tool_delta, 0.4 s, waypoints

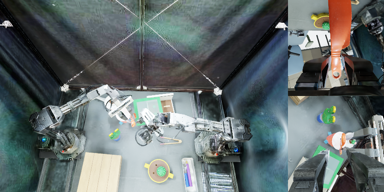R -6 869 256, -62 78 10, -59 -54 60, 29. L -50 921 294, 61 53 -59, 79 -31 53, 20. Camera 1220, 2 90 43, 100 -2 0

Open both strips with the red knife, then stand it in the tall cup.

R503514517503497496501 L500499501501501501480
